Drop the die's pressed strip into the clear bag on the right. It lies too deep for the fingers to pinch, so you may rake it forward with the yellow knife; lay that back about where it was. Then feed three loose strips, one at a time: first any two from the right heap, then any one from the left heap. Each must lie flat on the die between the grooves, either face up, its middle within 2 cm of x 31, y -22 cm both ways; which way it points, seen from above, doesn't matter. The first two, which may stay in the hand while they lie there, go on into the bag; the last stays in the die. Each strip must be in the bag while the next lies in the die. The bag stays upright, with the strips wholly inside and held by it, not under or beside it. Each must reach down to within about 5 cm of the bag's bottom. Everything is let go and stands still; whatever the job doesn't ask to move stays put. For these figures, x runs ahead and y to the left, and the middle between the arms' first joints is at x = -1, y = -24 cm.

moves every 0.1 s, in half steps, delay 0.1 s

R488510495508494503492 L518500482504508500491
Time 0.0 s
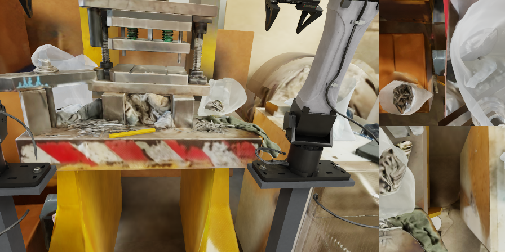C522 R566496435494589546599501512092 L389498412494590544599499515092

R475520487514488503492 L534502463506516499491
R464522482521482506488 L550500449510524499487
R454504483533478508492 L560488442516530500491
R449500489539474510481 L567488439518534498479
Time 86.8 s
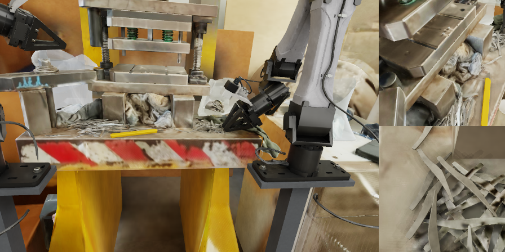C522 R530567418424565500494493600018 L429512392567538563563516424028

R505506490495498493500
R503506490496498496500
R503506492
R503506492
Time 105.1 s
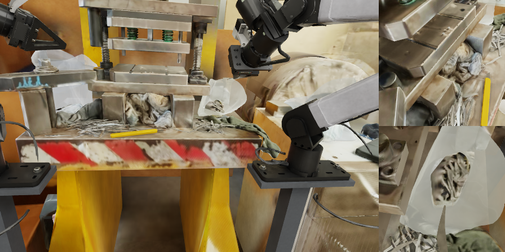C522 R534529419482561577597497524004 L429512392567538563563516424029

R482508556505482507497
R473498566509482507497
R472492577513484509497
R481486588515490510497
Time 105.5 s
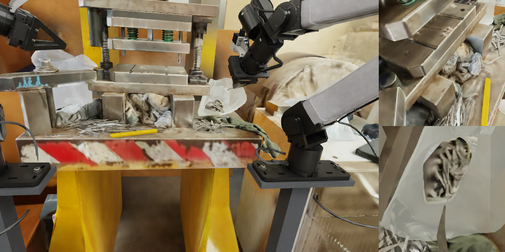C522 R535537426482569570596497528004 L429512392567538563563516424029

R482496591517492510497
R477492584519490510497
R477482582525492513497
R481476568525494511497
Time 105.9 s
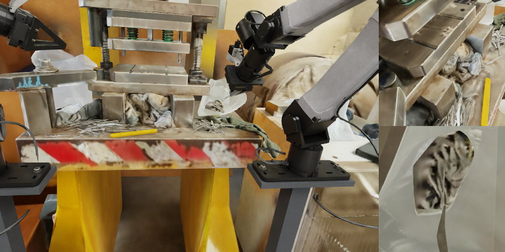C522 R535545435482574565596499528004 L429512392567538563563516424029

R481474562527494511497
R484474557527496509497
R486480553525498509497
R489484547521498506497
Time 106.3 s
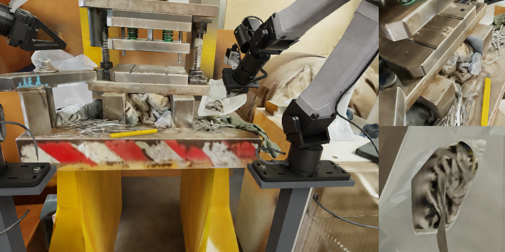C522 R534548440480573566596500529004 L429512392567538563563516424029

R491482543521498506497
R494480542521498506497
R494480542521498506497
R494484540519498506497
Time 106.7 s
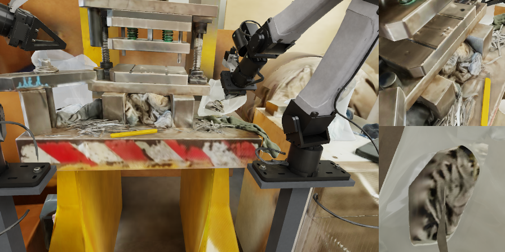C522 R533550443480572566596500529004 L429512392567538563563516424029

R492482535519498506497
R493476531519498506497
R495470528519498506497
R495470528519498506497
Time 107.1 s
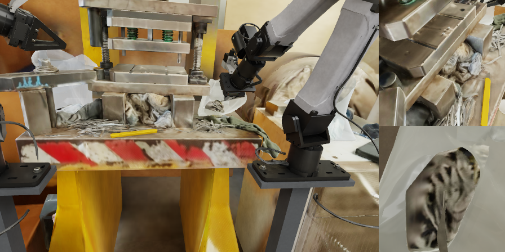C522 R533551444480572567596500529004 L429512392567538563563516424029

R495470526519498506497
R495470526520498504497
R495472526518498504497
R495472524518498504497
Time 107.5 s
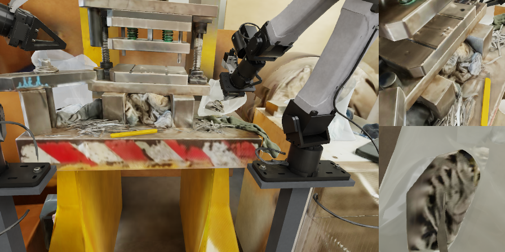C522 R533551444480571567596500529004 L429512392567538563563516424029

R495472524518498504497
R495472524518498504497
R495472524518498504497
R495472524518498504497
R498474522518498504497
R498478520514498503497
R497482514512500503497
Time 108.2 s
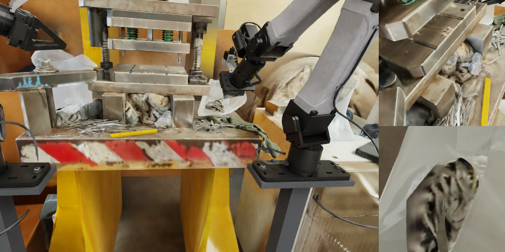C522 R533550446479569569596500529004 L429512392567538563563516424029

R495482512510500505497
R495484510508500505497
R497486510508500503497
R497486510508500503497
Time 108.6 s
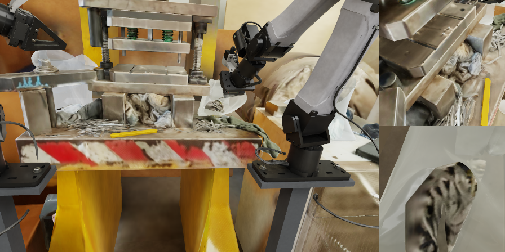C522 R533549446479568570596499529004 L429512392567538563563516424029

R497486510508500503497
R497486508508500503497
R497486508506500503497
R497486508506500503497
R497486508506500503497
R497486508506500503497
R497486508506500503497
R497486508506500503497
R497488508506500503497
R497488508506500503497
R497490506
R498492504
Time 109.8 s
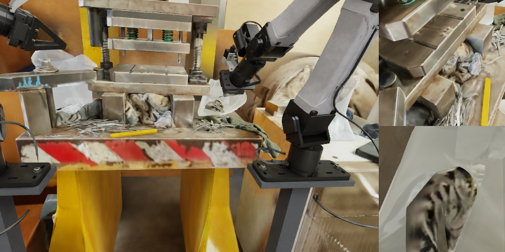C522 R533548447479567571596500529004 L429512392567538563563516424029

R498494502
R498494502
R500496502
R500496500
R500496500
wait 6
R500498500500500500515
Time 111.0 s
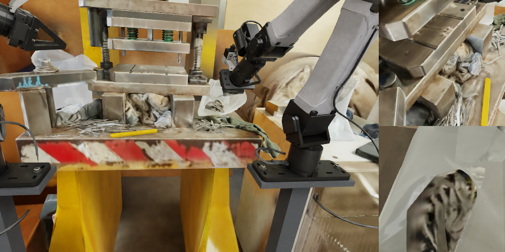C522 R533548448478566572596500529004 L429512392567538563563516424029

R500498500500500500515
R500500500500500500511
hold
hold
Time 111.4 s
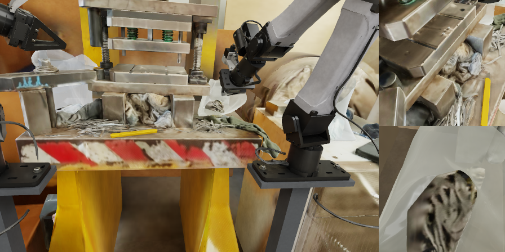C522 R533548448478566572596500529018 L429512392567538563563516424029

hold
R505478472500492500500
R510456447498484500500
R508450422498476500500
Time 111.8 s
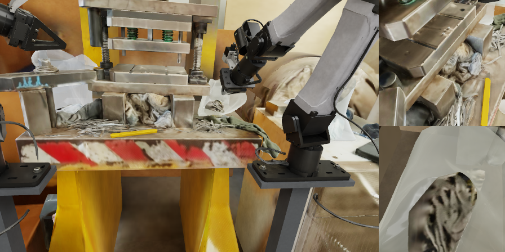C522 R533545447476564573595500531018 L429512392567538563563516424029

R504468406492470497500
R498508419485474494500
R487538414481468492500
R476550407483460492500
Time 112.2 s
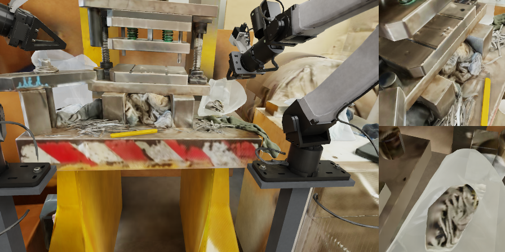C522 R533533437466557575591500541018 L429512392567538563563516424029

R478546423485466492500
R474538425490464495500
R466540422494460495500
R455546415498454498500
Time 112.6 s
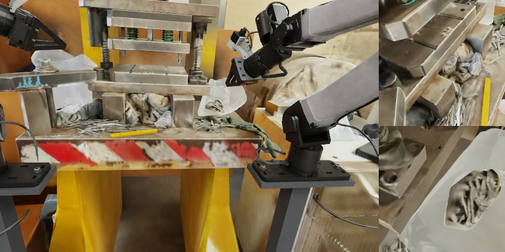C522 R531536428456558569584499554018 L429512392567538563563516424029

R447540416504452500500
R441550427502454500500
R438558437502456500500
R452546459502468500500
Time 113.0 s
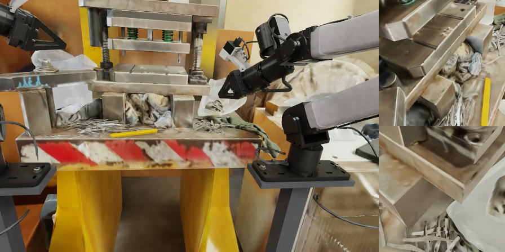C522 R524543416442556559569497572018 L429512392567538563563516424029

R455542473504476500500
R455540485504482500500
R455548487502484500500
R472536497502492500500
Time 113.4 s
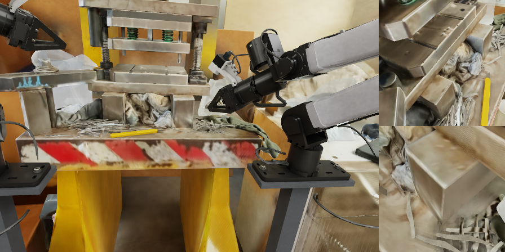C522 R516551410434556549558497582018 L429512392567538563563516424029

R477520504506496503500
R477512508508496503500
R476514503506496501500
R480520502504496498500
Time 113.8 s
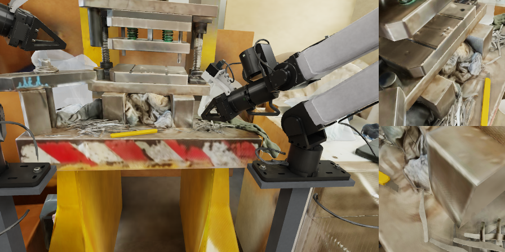C522 R512555409430555546553497585018 L429512392567538563563516424029

R484520500
R488518501504500500500
R488514503504500500500
R490516503502500498500
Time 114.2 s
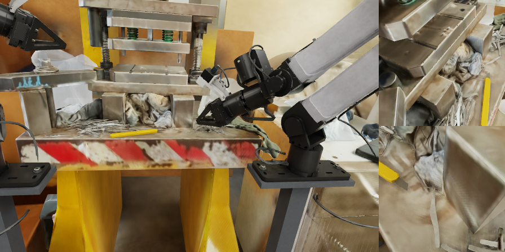C522 R509558407428555543549496587018 L429512392567538563563516424029

R490516503502500498500
R494512501
R498510502
R502508502
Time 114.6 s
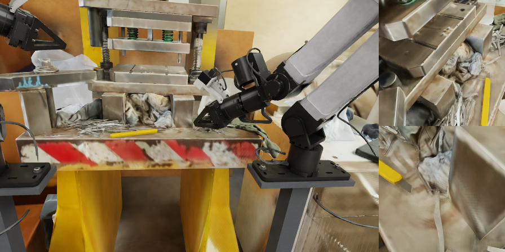C522 R508559407427554542548496588018 L429512392567538563563516424029

R504510502
R504514500496504496500
R504514500496504496500
R504514500496504496500
R506516501497504494500
R506516501497504494500
R506516501497504494500
R506516501497504494500
R506516501497504494500
R506516501497504494500
R487518511493500491500
R468522521489496489500
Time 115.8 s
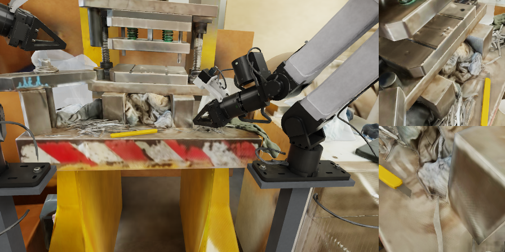C522 R507558408427553543548495588018 L429512392567538563563516424029

R465512522491496491500
R465506522493498491500
R472508517493498491500
R478522514489498487500
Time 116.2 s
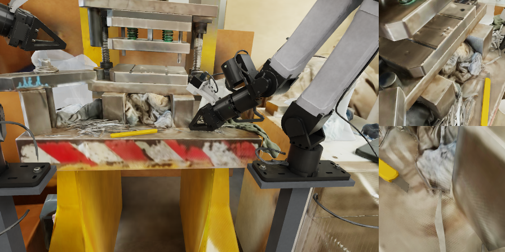C522 R505564409430561537546499589018 L429512392567538563563516424029

R487528511488500485500
R491528507489500487500
R494522503491500487500
R496524502491500487500
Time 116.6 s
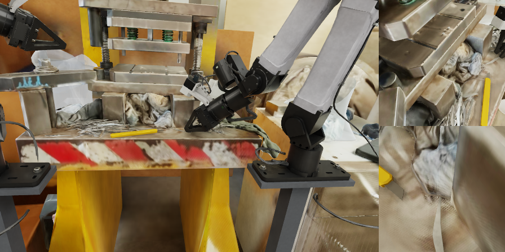C522 R502566411432565534545501589018 L429512392567538563563516424029

R496522502491500489500
R496524502491500489500
R498522500493500489500
R502522496493500489500
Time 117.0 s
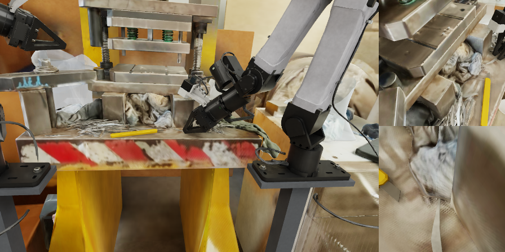C522 R501568412433567533545502589018 L429512392567538563563516424029

R505514494495500493500
R505506494496500498500
R505508494
R505508494
R505508494
R503508494
R503508494
R503508494
R505508494
R505508494
R505508494
R505508494
R505508494
R503508494
R503508494
R499510494496498496500
R493514491496496496500
R495512491496496496500
R495512491496496496500
R497512494496498496500
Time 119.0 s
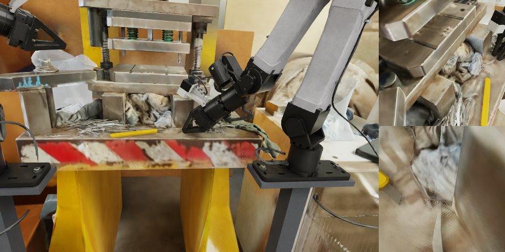C522 R500568412433567532545501590018 L429512392567538563563516424029

R497512494496498496482
R497512494496498496482
R499514494496498496500
R498512496496498496500
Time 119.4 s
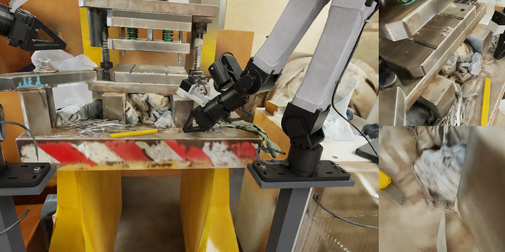C522 R500568411433567532544501590005 L429512392567538563563516424029

R500512496496498496500
R501512494494500495496
R502510496
R506506499496502498496
R506506499
R504506496
R504506496
R504506498
R504506498
R506506499
R504506498
R504506498
R504506496
R504506498
R506506499
R504506496
R504506498
R506480501498500498497
R506452503500500500497
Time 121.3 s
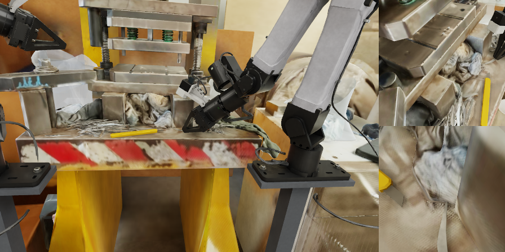C522 R499568411433567532544501590005 L429512392567538563563516424029

R501420492504512502497
R487394487509524507497
R480392482513536509497
R481404486511548509497
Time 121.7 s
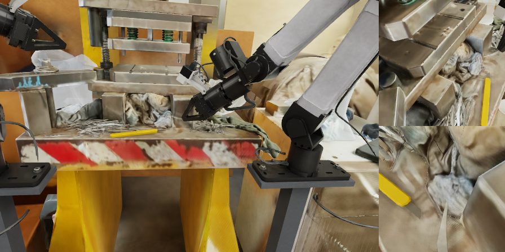C522 R499558409431564535545500589005 L429512392567538563563516424029

R486424503509558509497
R486430517511566509497
R483424526515568514497
R481418530518568516497
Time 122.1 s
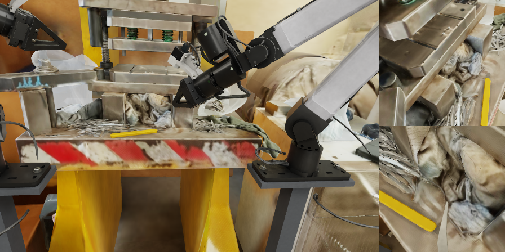C522 R491545402435558550560497580005 L429512392567538563563516424029

R479420532520568520497
R479420530522566522497
R474426533522564522497
R472430535522564524497
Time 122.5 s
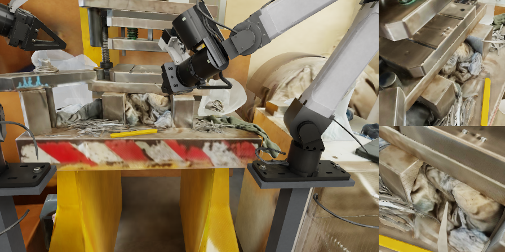C522 R484535403446549568577497563005 L429512392567538563563516424029

R478442538518556522497
R488456533516544518497
R499468528513534513497
R498472522511528509497
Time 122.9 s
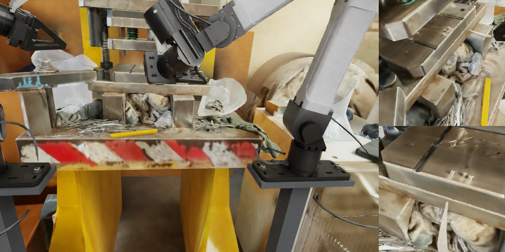C522 R478530406458540581589500546005 L429512392567538563563516424029

R492472517511524509497
R488472515509522509496
R490476515509520507496
R495480514510518505496
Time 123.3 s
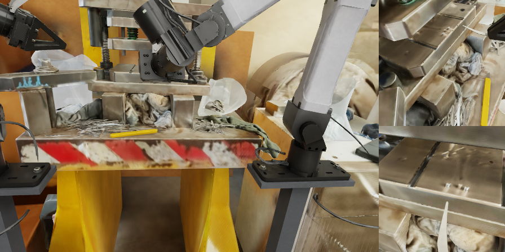C522 R477528408463537585592502539005 L429512392567538563563516424029

R501482510508514503496
R503484506508512503496
R504482504506510503497
R504482504506510503496
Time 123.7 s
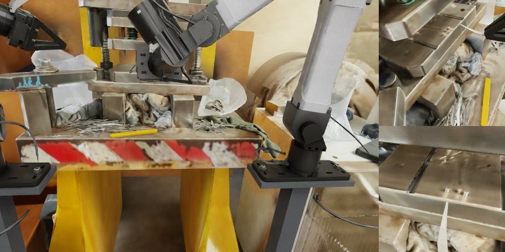C522 R476528409466535587593503536005 L429512392567538563563516424029

R501484506506508503496
R503486506506508501496
R504486504506508501496
R504486504506508501496
R504486504506508501496
R504486504506508501496
R504486504506508501496
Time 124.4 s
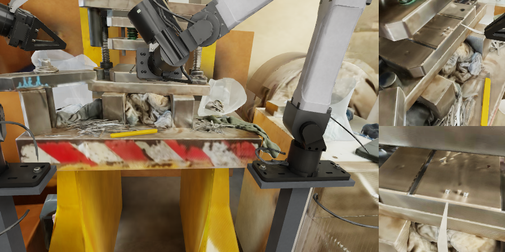C522 R476527409466535587594503535005 L429512392567538563563516424029

R502488504504506500496
R502492504
hold
hold
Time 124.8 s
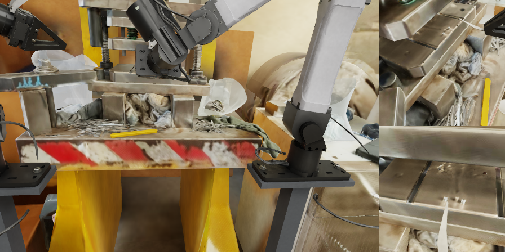C522 R476525409468533589594504533005 L429512392567538563563516424029

hold
R495500528500508500496
R488498553500514502496
R486504571500520500496
R492506574500520500496
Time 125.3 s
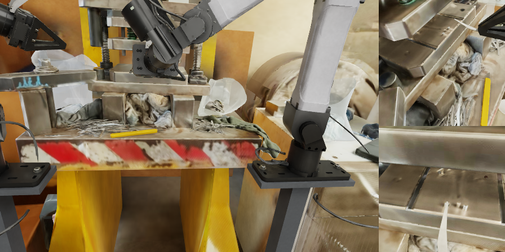C522 R474525411470533589595503531005 L429512392567538563563516424029

R497506550500514500496
R500506540500512500496
R500504536500510498496
R500506536500512498496
